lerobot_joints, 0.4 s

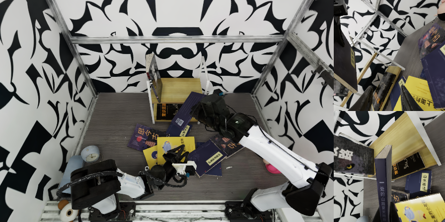R joints 43 81 83 -36 18 61, 345 -59 317, 78 31 -54, -15 -75 -64, 6. L joints -69 88 19 71 -27 55, 211 -17 184, 75 -66 3, -37 -46 -81, 38. Camera -120 67 891, 62 -1 -78, -1 -100 0
{"right_j1.pos": 42.9, "right_j2.pos": 81.0, "right_j3.pos": 83.2, "right_j4.pos": -36.0, "right_j5.pos": 18.0, "right_j6.pos": 61.4, "right_grip.pos": 7, "left_j1.pos": -68.7, "left_j2.pos": 87.8, "left_j3.pos": 18.6, "left_j4.pos": 71.5, "left_j5.pos": -27.4, "left_j6.pos": 54.9, "left_grip.pos": 42}

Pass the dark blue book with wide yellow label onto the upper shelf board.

{"right_j1.pos": 46.9, "right_j2.pos": 88.3, "right_j3.pos": 87.3, "right_j4.pos": -19.4, "right_j5.pos": 31.8, "right_j6.pos": 47.5, "right_grip.pos": 0, "left_j1.pos": -76.6, "left_j2.pos": 86.4, "left_j3.pos": 20.0, "left_j4.pos": 56.1, "left_j5.pos": -36.7, "left_j6.pos": 60.5, "left_grip.pos": 42}
